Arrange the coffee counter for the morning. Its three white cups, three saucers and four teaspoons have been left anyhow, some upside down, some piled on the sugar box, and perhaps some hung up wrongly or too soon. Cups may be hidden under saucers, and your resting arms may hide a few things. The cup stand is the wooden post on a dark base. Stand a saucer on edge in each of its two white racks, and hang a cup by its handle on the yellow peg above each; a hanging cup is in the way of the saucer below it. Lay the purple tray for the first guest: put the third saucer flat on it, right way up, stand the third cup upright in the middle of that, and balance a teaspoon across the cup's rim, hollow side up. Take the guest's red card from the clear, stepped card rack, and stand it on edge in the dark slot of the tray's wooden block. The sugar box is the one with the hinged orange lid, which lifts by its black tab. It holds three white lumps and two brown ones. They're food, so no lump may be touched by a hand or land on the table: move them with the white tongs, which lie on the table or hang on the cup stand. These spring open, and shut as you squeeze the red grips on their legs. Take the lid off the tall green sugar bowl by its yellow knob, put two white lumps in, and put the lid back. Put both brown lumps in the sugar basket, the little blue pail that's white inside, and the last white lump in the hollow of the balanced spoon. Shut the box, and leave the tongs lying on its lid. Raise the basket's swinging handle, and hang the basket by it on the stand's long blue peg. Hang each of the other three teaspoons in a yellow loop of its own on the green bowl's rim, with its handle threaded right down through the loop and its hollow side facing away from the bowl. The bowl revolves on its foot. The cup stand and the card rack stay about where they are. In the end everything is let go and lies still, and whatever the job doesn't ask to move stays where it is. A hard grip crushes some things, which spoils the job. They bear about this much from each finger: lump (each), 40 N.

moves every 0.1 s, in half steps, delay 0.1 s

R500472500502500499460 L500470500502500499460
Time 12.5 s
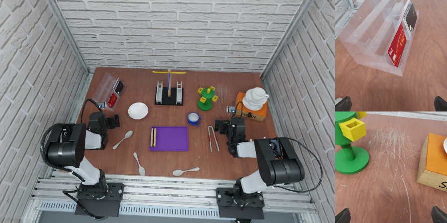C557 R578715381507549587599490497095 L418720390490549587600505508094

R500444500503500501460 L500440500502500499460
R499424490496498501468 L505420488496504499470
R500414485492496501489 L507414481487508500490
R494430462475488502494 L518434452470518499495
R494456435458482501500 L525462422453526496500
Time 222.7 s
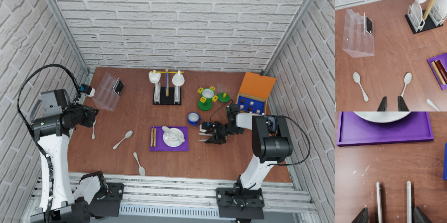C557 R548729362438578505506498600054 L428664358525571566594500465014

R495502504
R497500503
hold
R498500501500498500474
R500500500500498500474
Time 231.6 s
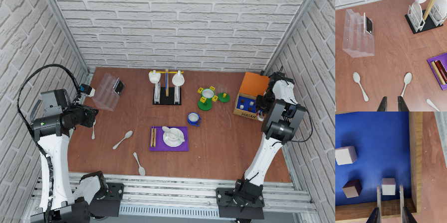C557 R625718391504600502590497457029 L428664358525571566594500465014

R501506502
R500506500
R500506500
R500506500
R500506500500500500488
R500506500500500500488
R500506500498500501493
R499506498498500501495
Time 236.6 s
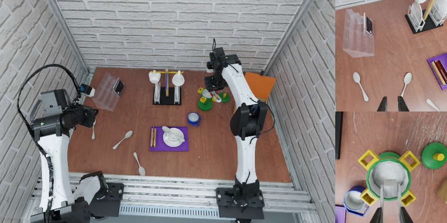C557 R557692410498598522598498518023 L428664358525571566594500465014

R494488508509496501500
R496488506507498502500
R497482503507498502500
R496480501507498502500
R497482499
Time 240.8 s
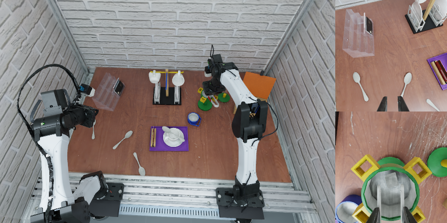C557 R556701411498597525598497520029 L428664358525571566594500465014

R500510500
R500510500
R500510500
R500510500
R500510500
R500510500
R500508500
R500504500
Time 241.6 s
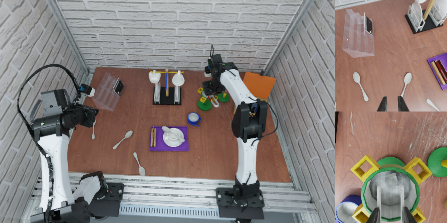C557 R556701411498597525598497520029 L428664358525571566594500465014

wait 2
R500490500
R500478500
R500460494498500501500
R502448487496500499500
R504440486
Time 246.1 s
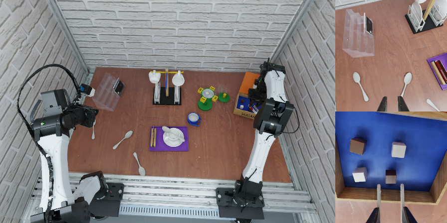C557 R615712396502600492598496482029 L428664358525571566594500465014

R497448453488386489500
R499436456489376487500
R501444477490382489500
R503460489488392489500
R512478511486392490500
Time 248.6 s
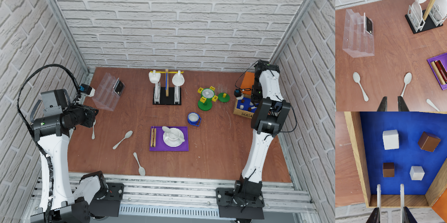C557 R618711402527596496525497597029 L428664358525571566594500465014

hold
R498512501
R494526500497500499500
R494534502
R496530506
R498528507
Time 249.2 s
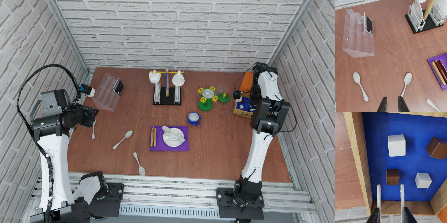C557 R617715401527596494525499597029 L428664358525571566594500465014

R502526506
R502514508
R502508506
R501504504
R501504502
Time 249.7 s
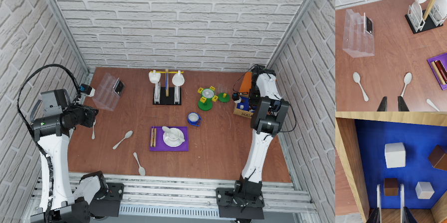C557 R617718402527596495524498597029 L428664358525571566594500465014

hold
hold
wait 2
R500500500500502500488
R498500501500502500488
R500498500500502500493
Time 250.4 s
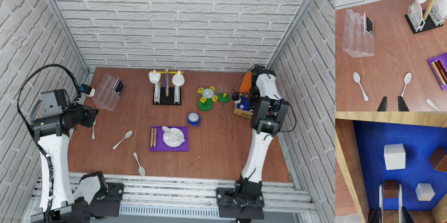C557 R617719402527596495525498597024 L428664358525571566594500465014

R500498500500500500495
R498498501500500500495
R500498500500500500495
R498488501500500500505
R498480501
R500466500
R499456498
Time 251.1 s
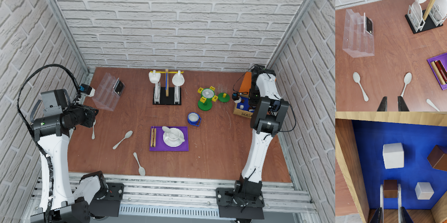C557 R617718402528596495525498597023 L428664358525571566594500465014

R499452496
R498452492
R497468490
R496484489
R496494489
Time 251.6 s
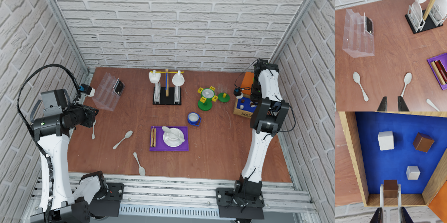C557 R618710403528596497525496597023 L428664358525571566594500465014

R498496492
R499496496
R499496498
R499496498
R500496500
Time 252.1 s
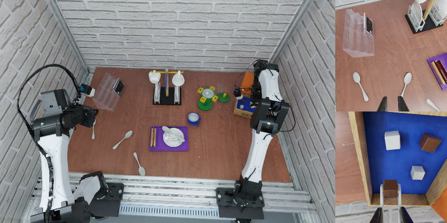C557 R617710402527596495525498597023 L428664358525571566594500465014

R500496500
R500496500
R501496502
R501496502
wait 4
R471496495500494500500
R441492492500490500500
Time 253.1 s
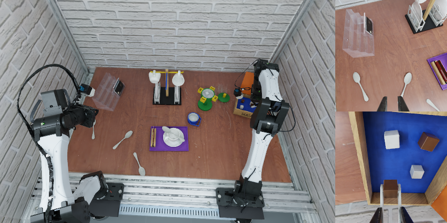C557 R617710402528596495525498597023 L428664358525571566594500465014

R405484486500484500500
R385462489508484499500
R379446491515484500500
R374448482511486503500
R370458481509486503500
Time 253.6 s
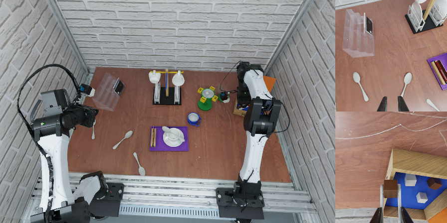C557 R597710399529596495512502599023 L428664358525571566594500465014

R365466478508484504500
R357476474506482504500
R354478469504482505500
R353484467504482505500
R355490467502482506500
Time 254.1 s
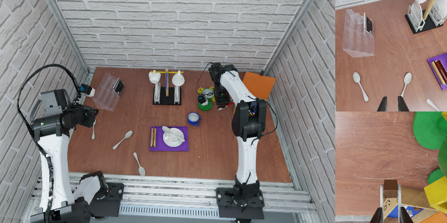C557 R566707397529596502495499600023 L428664358525571566594500465014

R366494468502484506500
R376498473502484506500
R396504483502488506500
R412516486500490506500
R446536490495494504500
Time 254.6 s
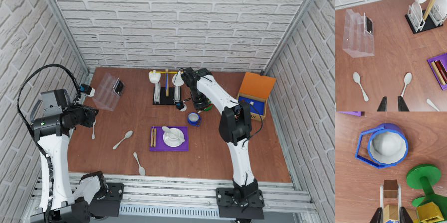C557 R539705392527596509479496598023 L428664358525571566594500465014

R472548492495498504500
R489538499
R496528499497504505500
R496520499497504505500
R496518499497504505500
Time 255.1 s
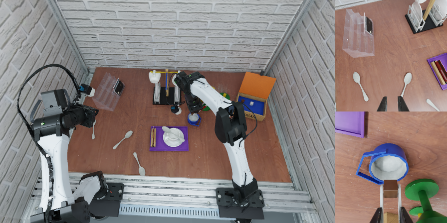C557 R534710391527596509476497597023 L428664358525571566594500465014

R497518497497504505500
R497518497497504505500
R499516496
R499508498
hold
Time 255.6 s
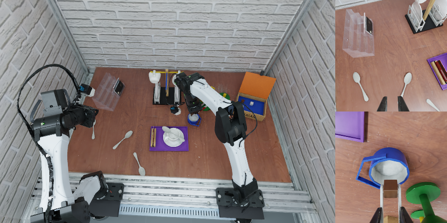C557 R534711391525596509477497597023 L428664358525571566594500465014

hold
hold
hold
hold
R502506499
R502512499
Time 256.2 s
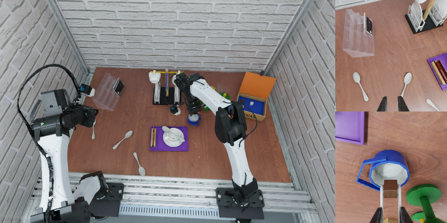C557 R533712391525597508477498597023 L428664358525571566594500465014

R502516499499498498500
R501510504
R502510506
R503514503
R505516503
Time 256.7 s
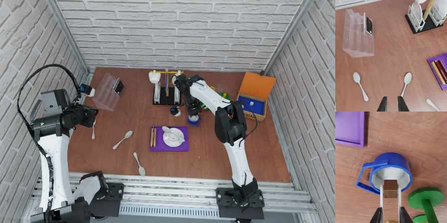C557 R534715390525597508477498597023 L428664358525571566594500465014

R503510503
R502502508
R502500506
R504500505
R503500503
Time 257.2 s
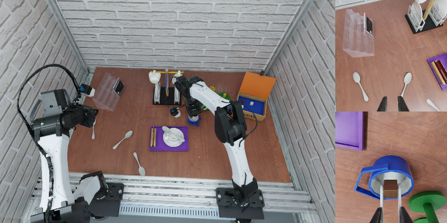C557 R534717390525597508477498597023 L428664358525571566594500465014

R503498503
R505498503
R503498503
R503498503
R503498503
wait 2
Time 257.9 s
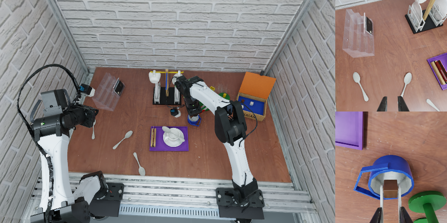C557 R534717390525597508477498597023 L428664358525571566594500465014

R501508502
R501514502
R501520502
R502524499
R502526499
R500522500
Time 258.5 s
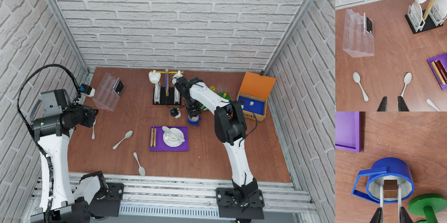C557 R534719390525596508477498597023 L428664358525571566594500465014

R500520500
R500520500
R502516499
R501512497
R501506497
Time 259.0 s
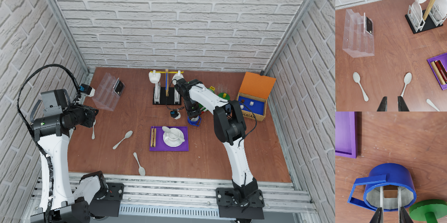C557 R534722391525596508477498597023 L428664358525571566594500465014

R501504497
R501504497
R501504497
R501504497
hold
R500500500500502500514
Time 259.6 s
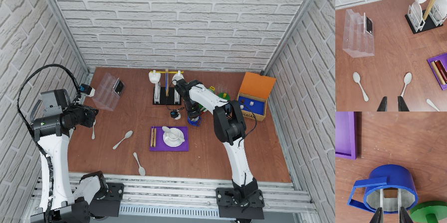C557 R534722390525596508477498597023 L428664358525571566594500465014

R500500500500502500505
hold
R500500500500502500495
hold
hold
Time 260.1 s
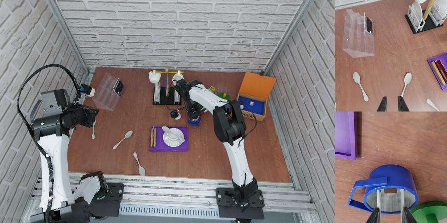C557 R534723390525596508477498597029 L428664358525571566594500465014

hold
hold
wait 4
R500486500
R500474500
R501456497
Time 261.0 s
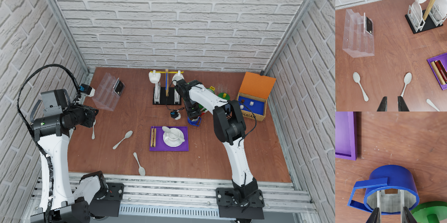C557 R534722390526596507478499597029 L428664358525571566594500465014

R503444495497500499500
R504430494500504500500
R503420497503508503500
R524438496509528508500
R546450498513548515500
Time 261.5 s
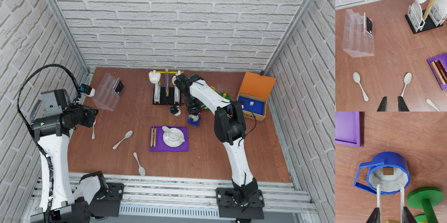C557 R534714391526596507480498598029 L428664358525571566594500465014

R576458494519568519500
R591456494525582526500
R599454495533594529500
R601458501536600533500
R604464502536604533500
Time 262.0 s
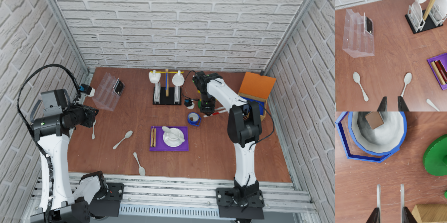C557 R555710388523597503526491596029 L428664358525571566594500465014

R605470506535604531500
R599474514534600529500
R593476527534594527500
R593478548534598529500
R600480562536602528500
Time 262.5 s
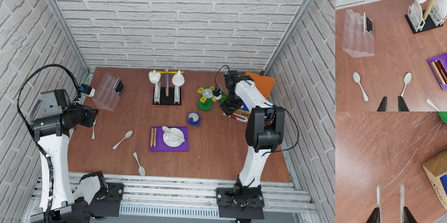C557 R579709386515599504577486562029 L428664358525571566594500465014

R607482577536606528500
R611484590538606526500
R601492591535596524500
R592496584533586523500
R578494578531568517500
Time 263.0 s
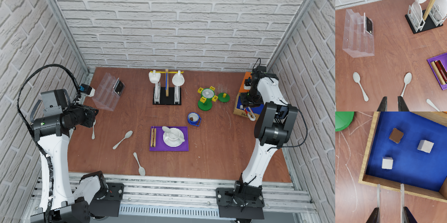C557 R607709395510599511599491493029 L428664358525571566594500465014

R568492575531554513500
R541504556526534508500
R519518540519520507500
R502510533516508505500
R496506527514502504500
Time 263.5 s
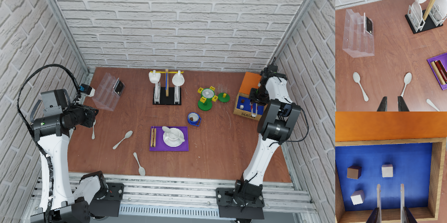C557 R619713401510598516593497464029 L428664358525571566594500465014

R495502523512500505500
R497498522512500505500
R496498520511500503500
R496498520511500503500
R497498516509498503500
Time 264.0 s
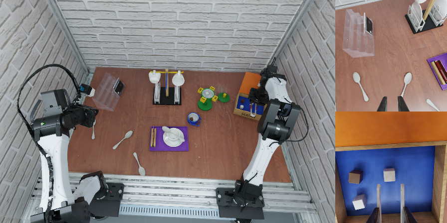C557 R618714402509598518593499462029 L428664358525571566594500465014

R498494513507498502500
R499494509
R501494504
R501496502
R502496499
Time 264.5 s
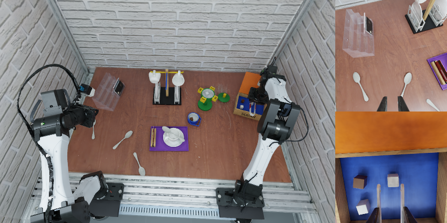C557 R618714404508597521593501463029 L428664358525571566594500465014

R502496499
R502496499
R501496497
R502496499
R500496500
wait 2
R500496500
R502502499
R502508499497500499500
R504514501496502499500
R504518501
R504518501
R504516501
R503512501
R503510501
R503508501
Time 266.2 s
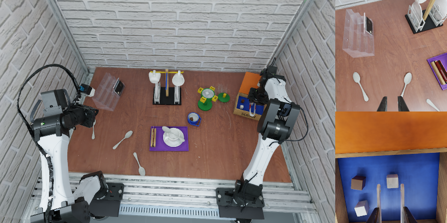C557 R618715404508598520593501462029 L428664358525571566594500465014

R503504501
hold
hold
hold
hold
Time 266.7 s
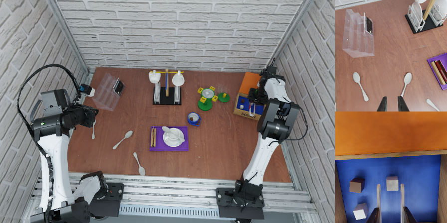C557 R619716405508598520593500462029 L428664358525571566594500465014

R499508498
R500516500
R500522500
R500528500
R500532500
R499534498
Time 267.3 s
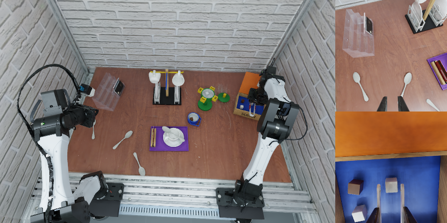C557 R619717405508598520593500462029 L428664358525571566594500465014

R499528496
R499522496
R497516497
R497516497
R499516496
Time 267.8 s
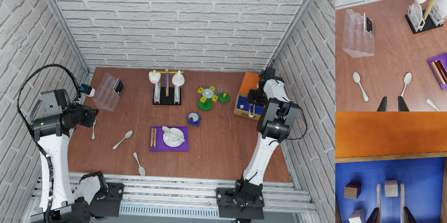C557 R619719405508598520593500462029 L428664358525571566594500465014

R499512496
R498506501
hold
R500502500500500500488
R499502498498498501488
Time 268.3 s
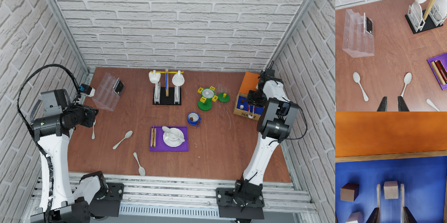C557 R619721405508598520592500462027 L428664358525571566594500465014

R497500499498498501493
R497500499498498501495
R497500499498498501495
R499500498498500501495
R497492499498500501505
R497482499
R499468498
R499456498
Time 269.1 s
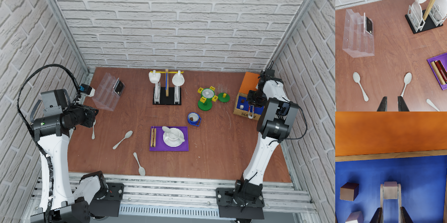C557 R619721404508598519592500462023 L428664358525571566594500465014

R499446503
R500442500
R500454500
R499466498
R499474498
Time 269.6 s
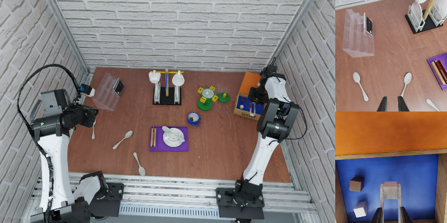C557 R619715404508598518592500462023 L428664358525571566594500465014

R501476502
R501474504
R502474506506498498500
R502476506506498498500
R501480504
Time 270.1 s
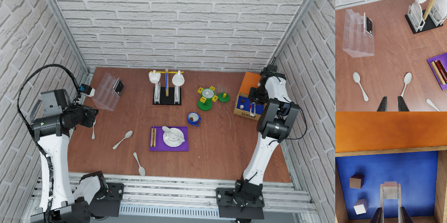C557 R619714404507598517592500462023 L428664358525571566594500465014

R501482504
R501482502
R501482502
R501484502
R501486502
R501492502
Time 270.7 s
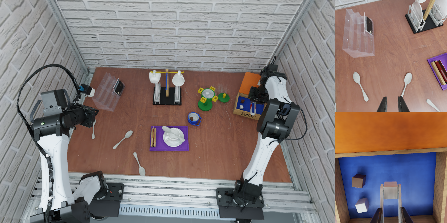C557 R619713404508598518593500463023 L428664358525571566594500465014

hold
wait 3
R469490502500492500500
R439476501500484500500
R392458497498470501500
R351444493496458501500
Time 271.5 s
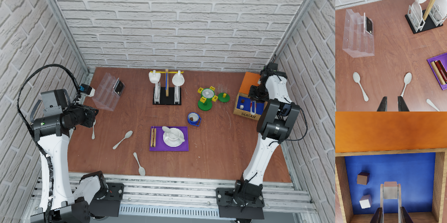C557 R618711404508598519593500464023 L428664358525571566594500465014

R329444486492452501500
R331448477488452502500
R342450479488454502500
R347448482488454502500
R359452487492458501500
